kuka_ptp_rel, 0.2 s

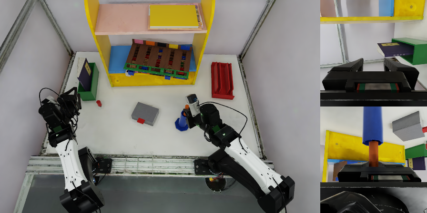R joints 35 38 30 -23 3 2, 227 -156 184, 74 45 -51, -52 86 1, 18. L joints 30 34 25 -3 34 -83, 270 349 250, 98 -8 -16, -16 2 -99, 40. Camera -198 -24 969, 49 -1 -87, 1 -100 1

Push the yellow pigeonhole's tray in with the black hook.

R: PTP_REL {A1 0.36, A2 0.09, A3 -1.13, A4 0.94, A5 0.54, A6 0.28}
R: GRIP(0.0)
L: GRIP(40.7)
